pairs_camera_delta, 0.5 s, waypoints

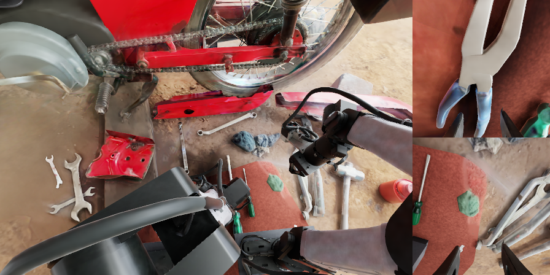R 285 90 586, -6 45 89, 86 -43 27, 44. L 5 249 600, -4 43 90, 96 -24 16, 38. Camera 703, 6 -44 -90

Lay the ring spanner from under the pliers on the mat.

R: position x=+1 y=+0 z=+0 rotation rx=-0.3 ry=+0.5 rz=-0.5 grip=+1 | L: position x=-7 y=-93 z=-20 rotation rx=+1.5 ry=+2.5 rz=-0.5 grip=+1
